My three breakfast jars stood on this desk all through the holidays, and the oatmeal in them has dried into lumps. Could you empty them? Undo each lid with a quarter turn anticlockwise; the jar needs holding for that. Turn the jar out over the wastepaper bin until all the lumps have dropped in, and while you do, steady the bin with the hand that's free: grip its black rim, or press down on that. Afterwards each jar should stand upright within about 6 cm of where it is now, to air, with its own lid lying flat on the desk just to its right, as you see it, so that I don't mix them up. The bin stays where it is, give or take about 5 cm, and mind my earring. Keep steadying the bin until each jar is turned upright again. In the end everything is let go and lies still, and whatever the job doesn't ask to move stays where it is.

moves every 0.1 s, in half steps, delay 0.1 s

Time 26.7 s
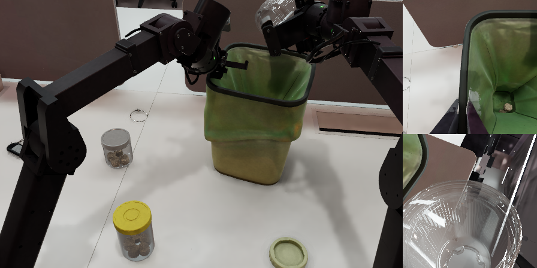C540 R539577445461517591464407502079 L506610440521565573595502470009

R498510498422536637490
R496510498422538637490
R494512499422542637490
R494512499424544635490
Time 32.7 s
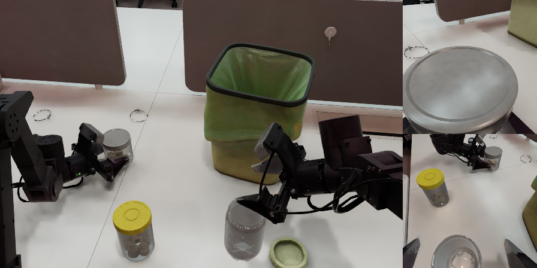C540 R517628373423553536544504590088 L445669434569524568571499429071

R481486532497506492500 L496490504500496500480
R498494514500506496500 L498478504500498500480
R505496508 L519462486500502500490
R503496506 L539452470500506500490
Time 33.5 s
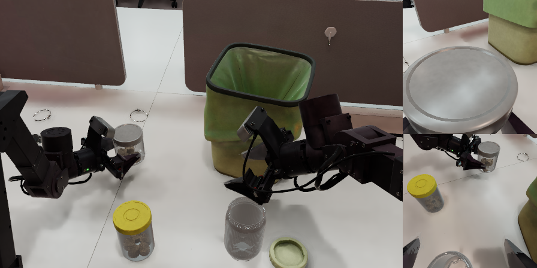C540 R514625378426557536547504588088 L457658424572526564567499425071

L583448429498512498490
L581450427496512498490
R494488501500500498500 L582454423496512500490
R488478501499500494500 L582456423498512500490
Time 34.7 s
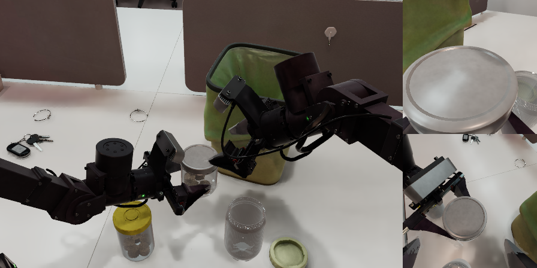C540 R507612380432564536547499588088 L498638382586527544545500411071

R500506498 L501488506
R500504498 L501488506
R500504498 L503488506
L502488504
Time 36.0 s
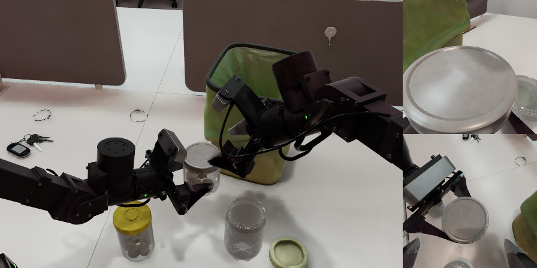C540 R506612379433565536547500588088 L499636381586525544546501411071

R468532520
R462532524
R464528524
R470522521
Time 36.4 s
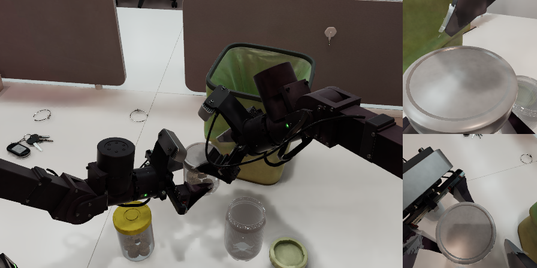C540 R500619382434566534547501588088 L499636381586525544546501411071

R480512516
R487506511
R493498507502500500465
R496496504502500500465
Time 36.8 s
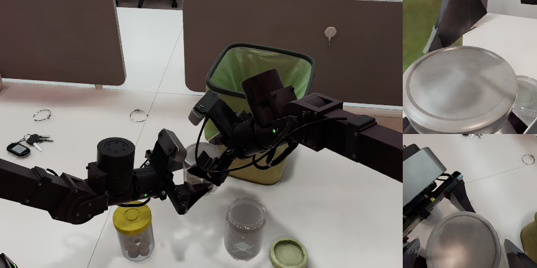C540 R497623384434566535547501588082 L499636381586525544546501411071

R498494502502500500477
R498494500502498502480
R498494500502498502480
R498494500502498502480
R498494500502490502490 L500500498500508500490
R498494500500482502490 L502500498500516500490
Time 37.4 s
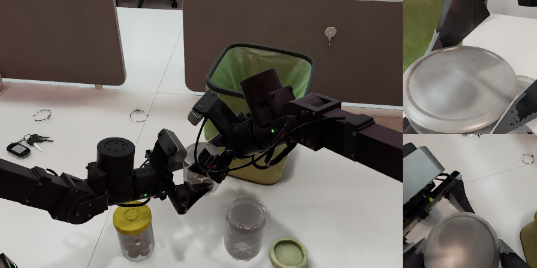C540 R497623385434566535547500588073 L499636382586525544545501411071

R496496496500466502490 L503502494498534500490
R495498490500454502490 L503504488498546500490
R497500486500446502490 L502506484498552502490
R498500482500444500490 L504506479498554502490
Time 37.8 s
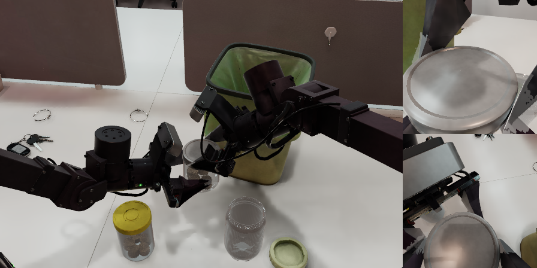C540 R497622386429566523531501595073 L499635383593524528529500404071

R498500484500446502490 L502506482498552502490
R498500482498448502490 L500506482500552500490
R496500482498448502490 L500506482500552500490
R498500480498448502490 L500504480500552500490
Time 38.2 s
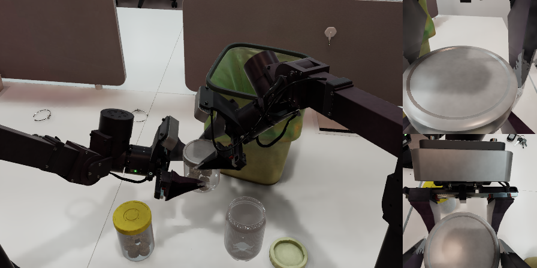C540 R496622386426567501501500600073 L498635382597524499499499400071

R498496480496456504490 L498504480498542502490
R496494480497464506490 L498502480498534500490
R496484482497478506490 L498502484498520500490
R496474484494490505490 L499502486498510500490
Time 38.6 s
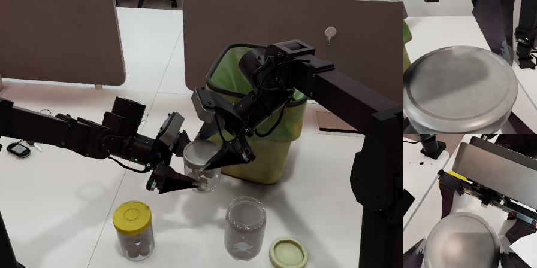C540 R496622385428568484477499597073 L498635382594524477477500403071

R497468488494496505490 L499502488
R501472490494498505490 L499502490
R515482494494498503490 L499502490
R528486501 L499502490
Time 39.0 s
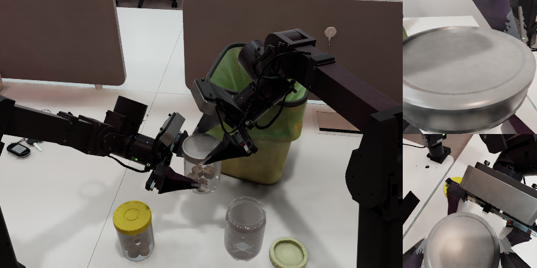C540 R496617384427566481474499597073 L498636381594524476475500403071

R524492499 L499500490
R510496495 L497500492
R499498492 L497500494
R499498492
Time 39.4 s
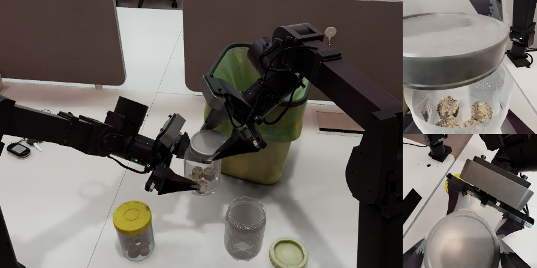C540 R500616385428566481475500597073 L498636380594524475474499403071

R499500492
R499498492
R499500494
hold
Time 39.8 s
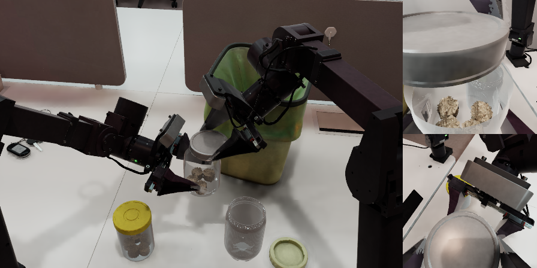C540 R500616384427566480474500597073 L498636380594524474474499404071

hold
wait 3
R523498508 L495500507
R548494513 L489500511
R555496504504510500490 L471500529
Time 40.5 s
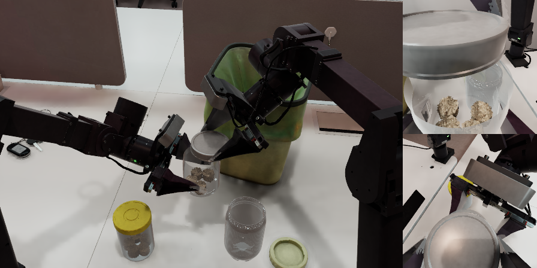C540 R500616384427565479473501596073 L497636380593524474473499404071

R545502489508518501490 L454502541
R521510488512526503490 L453482553498496500490
R508522497514532502490 L462460556498490502490
R483540514512538501490 L474434561500484500490
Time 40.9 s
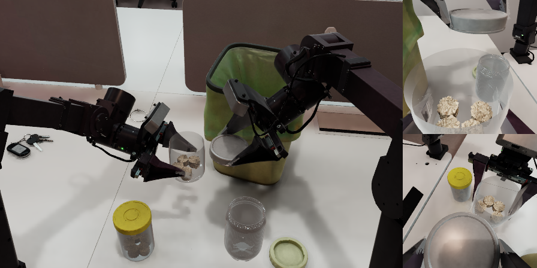C540 R509616382425565488483499598073 L490634388594524476476499403071

R465550526512542501490 L481424564498480502490
R444558542512546501490 L489412568496476502490
R433560553512548501490 L493410569496474504490
R423560567512550503490 L501412570496472502490
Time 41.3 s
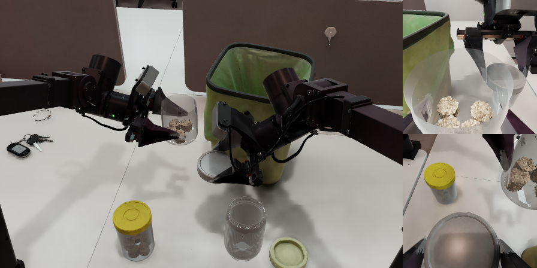C540 R502629383425565510507494600073 L487618401596524488488500401071

R419558573512550503490 L507412570496470502490
R416556583508550503490 L517416569496468502490
R415554589506550503490 L525420566496468502490
R418550599504548504490 L539436564496468500490
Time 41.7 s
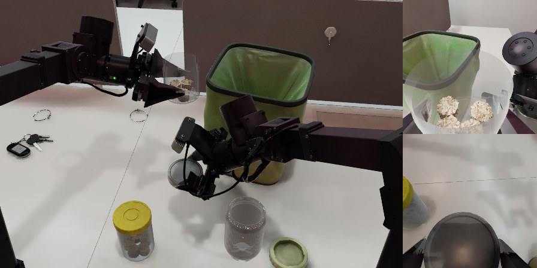C540 R488641391430565528529490595073 L488603411597524502502499400071

R419542605504548504490 L545448566496466500490
R429538612501544506490 L553456565498464500490
R436540615499542506490 L557458564500464500490
R454540618497538506490 L561464564500464500490
